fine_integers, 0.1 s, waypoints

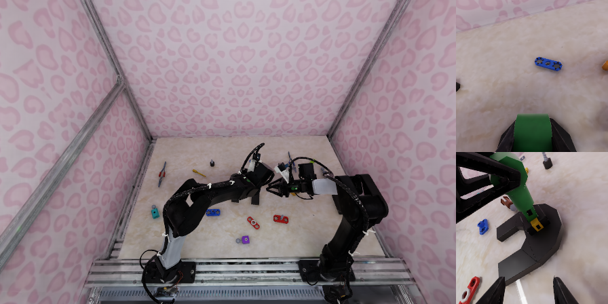R 340 -131 63, 20 89 -41, 76 -40 -51, 46. L 390 -35 116, 80 -5 -60, -16 -98 -13, 28. Camera -133 67 872, 66 0 -75, -1 -100 -1
33977,-13105,6263,-19276,-7620,-7585,4560,39004,-3519,11621,-27523,3144,-13860,2796

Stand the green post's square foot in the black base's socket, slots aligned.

33976,-13108,6284,-19262,-7598,-7558,4469,38901,-3333,11686,-27547,2969,-14327,0
